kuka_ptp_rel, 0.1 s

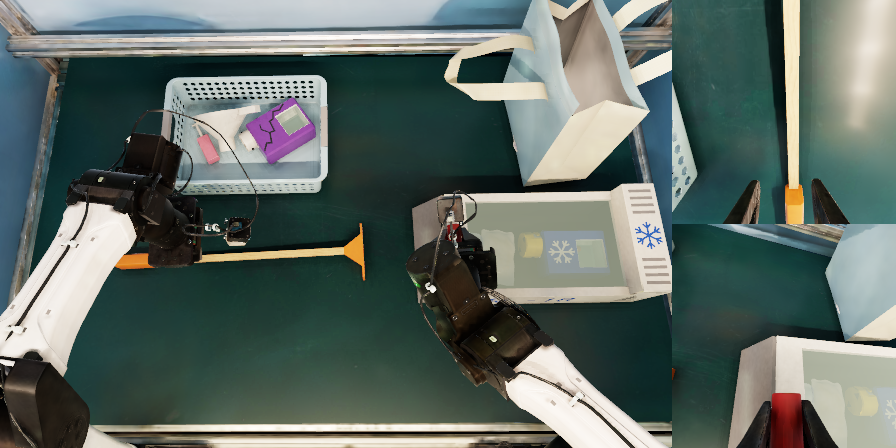R joints 37 80 48 -18 35 16, 344 -175 142, 77 -15 -62, 1 -97 25, 20. L joints -7 108 83 -62 7 81, 350 238 86, 2 -12 -99, -100 -1 -2, 37. Camera 150 -1 853, 29 1 -96, 0 -100 -1

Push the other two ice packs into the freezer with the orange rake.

R: PTP_REL {A1 0.93, A2 1.10, A3 0.79, A4 -0.72, A5 1.72, A6 -0.11}
R: GRIP(0.0)
L: PTP_REL {A1 0.10, A2 -0.18, A3 1.37, A4 -1.42, A5 0.01, A6 -0.01}
L: GRIP(36.7)
